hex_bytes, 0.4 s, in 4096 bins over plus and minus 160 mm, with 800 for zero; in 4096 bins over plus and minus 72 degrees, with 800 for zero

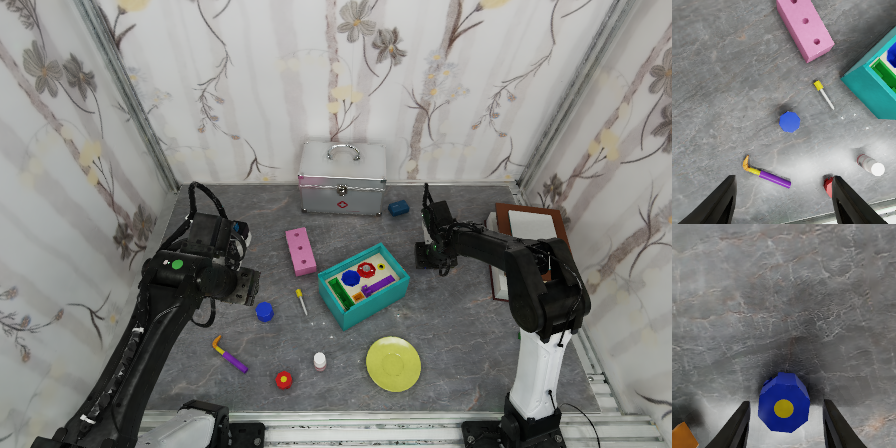R 255 855 559, -1 94 35, 100 -1 4, 53. L -196 661 374, 10 89 44, 97 0 -23, 68. Camera 881, 0 78 63, 100 0 0

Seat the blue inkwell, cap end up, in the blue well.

7FE8166D07FA80C80C6F55F7976BEA96088665B4AF
